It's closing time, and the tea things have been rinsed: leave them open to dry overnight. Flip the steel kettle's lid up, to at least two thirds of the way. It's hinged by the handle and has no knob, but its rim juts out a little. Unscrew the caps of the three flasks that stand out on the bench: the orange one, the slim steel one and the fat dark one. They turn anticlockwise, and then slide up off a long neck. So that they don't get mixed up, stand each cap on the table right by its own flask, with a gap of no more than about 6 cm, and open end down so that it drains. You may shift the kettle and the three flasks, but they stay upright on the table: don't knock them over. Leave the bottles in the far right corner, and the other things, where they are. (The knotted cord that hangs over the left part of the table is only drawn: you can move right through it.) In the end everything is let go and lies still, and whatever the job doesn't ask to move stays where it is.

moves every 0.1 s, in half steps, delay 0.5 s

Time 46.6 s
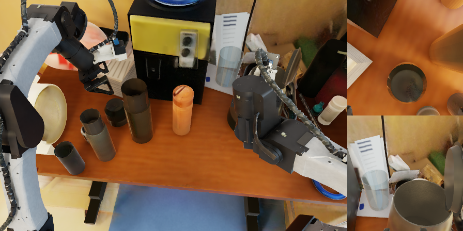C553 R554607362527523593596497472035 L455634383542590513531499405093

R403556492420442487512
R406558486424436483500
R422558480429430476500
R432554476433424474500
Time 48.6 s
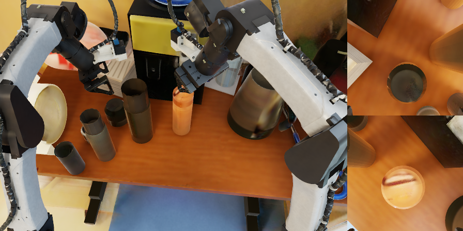C553 R515617367474592531575499566082 L455634383542590513531499405093

hold
R491516511499500499500
R484534521497500497500
R473564533496500496500
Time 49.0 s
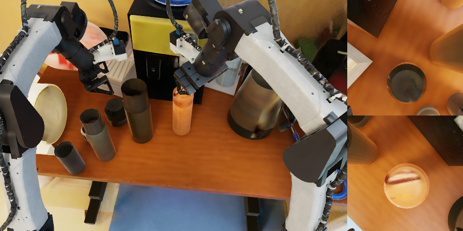C553 R515617366474592529575500567082 L455634383542590513531499405093

R467586541496502496500
R469592540
R472592534
R480566526504502502490
R484542521507502502490
R486520518508502503495
R490512512507502502500
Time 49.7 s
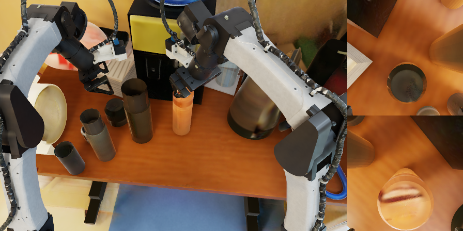C553 R513627370476594526575500567082 L455634383542590513531499405093

R493508507504502502469 L500480479502496496500
R496506504503502500469 L500462456503490492500
R497506503503502500482 L505430414508482485500
R497506503503502500482 L513392387517474477500
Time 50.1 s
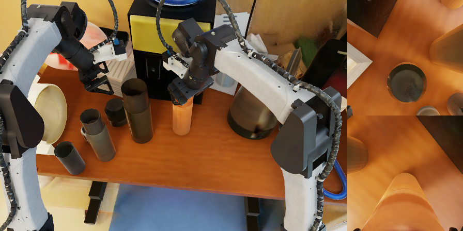C553 R511637372477594524575501567073 L455634383542590513531499405093

R497506503503502500482 L530378372524468470500
R497506503 L544384370527462464500
R496496501 L569424374524460461500
R496486501 L581456385522458461500
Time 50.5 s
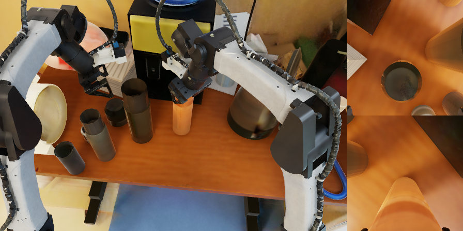C553 R510638373476594526575501567061 L454634377542590511534496406093

R500466492501514499490 L592488405520456463500
R502444482501526499490 L592504426523450466500
R510430458503546500490 L593522447527446467500
R520422439506562503490 L594530463528442469500
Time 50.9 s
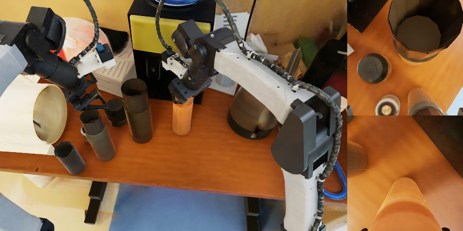C553 R510638373476594526575501567061 L458618352549582529549502413093

R530434421506574503490 L592536479530438467495
R544436411510582505490 L591538490533434465495
R543446428513588505490 L589550502538430462500
R539462451513590505490 L589558511541428459500
